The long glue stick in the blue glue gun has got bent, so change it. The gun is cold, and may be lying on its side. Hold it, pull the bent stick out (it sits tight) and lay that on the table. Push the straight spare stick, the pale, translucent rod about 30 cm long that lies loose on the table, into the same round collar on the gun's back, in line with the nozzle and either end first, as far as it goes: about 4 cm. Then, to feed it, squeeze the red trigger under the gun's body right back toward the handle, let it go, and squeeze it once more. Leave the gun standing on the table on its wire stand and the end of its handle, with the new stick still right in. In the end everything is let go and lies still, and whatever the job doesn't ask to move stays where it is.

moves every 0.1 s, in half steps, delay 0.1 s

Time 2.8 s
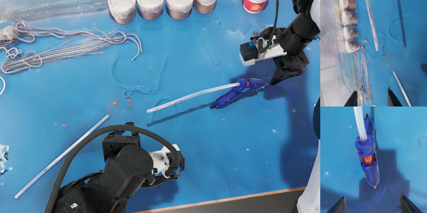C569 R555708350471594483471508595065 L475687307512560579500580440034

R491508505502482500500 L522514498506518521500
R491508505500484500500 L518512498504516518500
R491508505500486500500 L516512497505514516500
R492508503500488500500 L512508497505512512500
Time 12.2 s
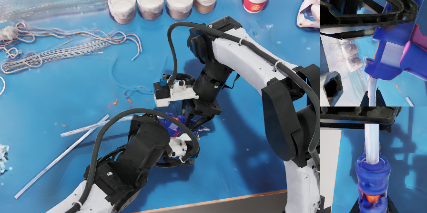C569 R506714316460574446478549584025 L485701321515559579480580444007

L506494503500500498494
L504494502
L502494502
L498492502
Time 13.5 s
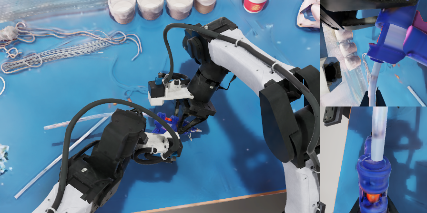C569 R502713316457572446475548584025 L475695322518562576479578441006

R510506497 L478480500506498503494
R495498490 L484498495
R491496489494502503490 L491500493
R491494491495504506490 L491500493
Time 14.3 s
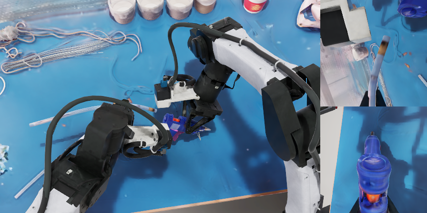C569 R506715316461575446477548584025 L471689323517558580481581445006

R498494502 L494510495
R498496502 L496510496
R498496502 L496510496
R500496502 L496510496
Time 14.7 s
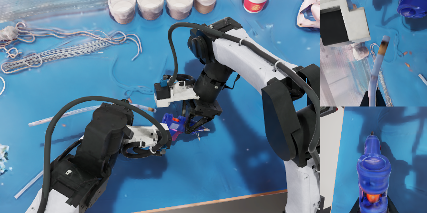C569 R506714316460574446477549584025 L471689323516558580480581445006

R500496502 L498510496
R500496502 L498508498
R500496502 L498506498
L500504498
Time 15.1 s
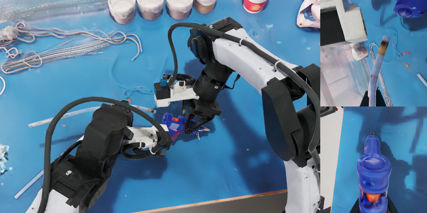C569 R506714316460574446478549584025 L471690323516559579480581444006

hold
hold
hold
hold
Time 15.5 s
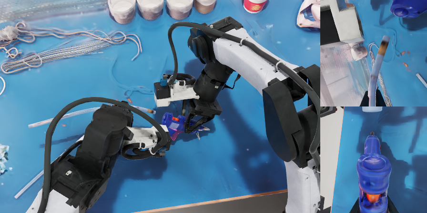C569 R506714316460574447478548585025 L471690323516559579480581444006

hold
L493506505494498497494
L485512511490496495494
L467522527479492490494
L460532541467492485494
L459530555464492479494
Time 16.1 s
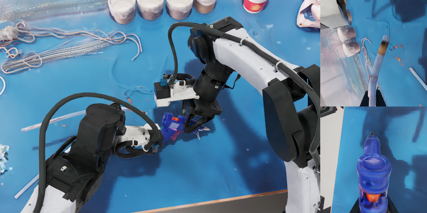C569 R506714316460574447478548585025 L464695323511567574482574435006

L466516561466494473494
L488504547478498476494
L488506547478498476494
L479514550472496475494
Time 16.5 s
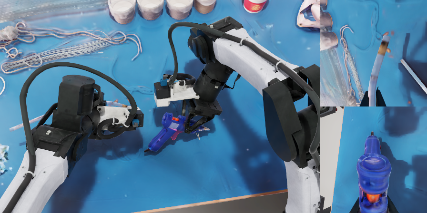C569 R506714316460574447478548585025 L455702330511580559493560420006

L481508551478496480494
L479512552478496480494
L473514554474496478494
L477510552481496482494
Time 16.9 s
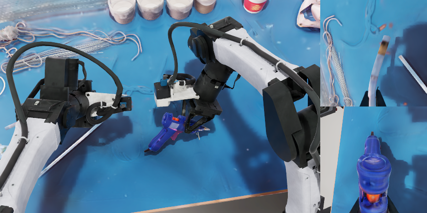C569 R506714316460575447478548585025 L448707335515589544502544410006

L475516554480496482494
L471520556474496480494
L475514554481498482494
L469522553480496482494
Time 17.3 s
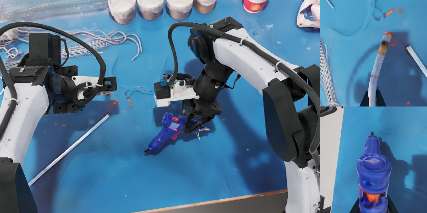C569 R506714316460575447478548585025 L441712341519594529511527404006

L467522555476496482494
L473520556483498484494
L471528554483496484494
L476526546481498484494
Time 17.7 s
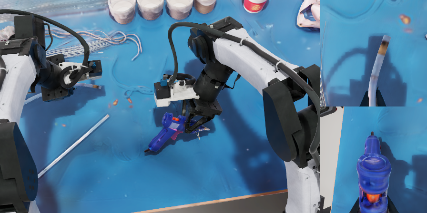C569 R506714316460575447478548585025 L434716346523596514517510402006

L475526552485496485494
L482534541491498487494
L491532531497500490494
L500530524499502490494
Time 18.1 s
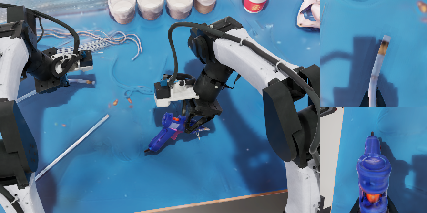C569 R506714316460575447478548585025 L429721351527596505521499402006

L500526520499502492494
L502518518499502492494
L503518516501502492494
L505518516503502494494
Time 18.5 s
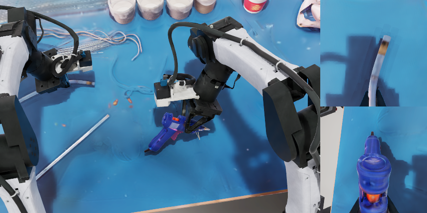C569 R506714316460575447478548585025 L429725351529596502521496402006

L505522516503502494494
L505528512503502494494
L505530512503502494494
L505530507499502494494
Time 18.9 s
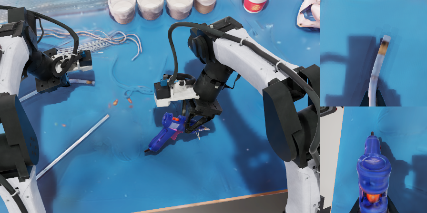C569 R506714316460575447477548585025 L428725353528596505521499402006

L506530501497502494494
L506528501497502494494
L506524501497502494494
L506524501497502494494
